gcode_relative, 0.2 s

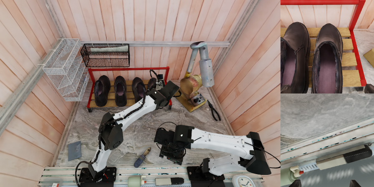R 48 -80 131, -16 7 -98, -38 -93 -1, 60. L 412 -45 255, 84 0 -55, 2 -100 2, 91. Camera -120 78 871, 64 -2 -77, -1 -100 1

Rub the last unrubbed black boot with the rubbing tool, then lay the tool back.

T1 G91 G1 X0.0 Y0.0 Z0.0 A0.0 B0.0 C0.0 S59.6
T2 G91 G1 X-6.2 Y6.4 Z-0.7 A0.2 B0.2 C0.0 S91.9
